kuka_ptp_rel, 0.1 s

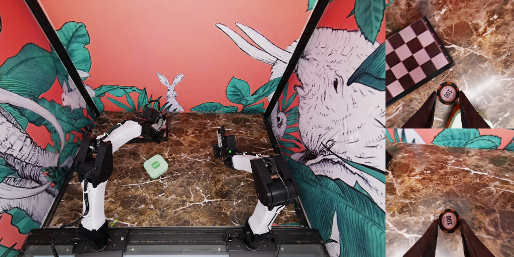R joints 14 100 47 11 1 3, 429 -208 63, 71 14 -69, 17 -99 -2, 38. L joints -24 122 96 -39 3 6, 474 118 79, 37 -20 -91, -45 -89 2, 39. Camera -105 -49 869, 64 -2 -77, -1 -100 2

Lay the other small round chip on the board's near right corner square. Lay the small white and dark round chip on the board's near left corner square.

R: PTP_REL {A1 2.27, A2 2.14, A3 3.72, A4 -1.62, A5 0.21, A6 0.22}
R: GRIP(34.4)
L: PTP_REL {A1 2.62, A2 -0.61, A3 -1.01, A4 0.49, A5 -0.34, A6 -0.70}
L: GRIP(34.7)
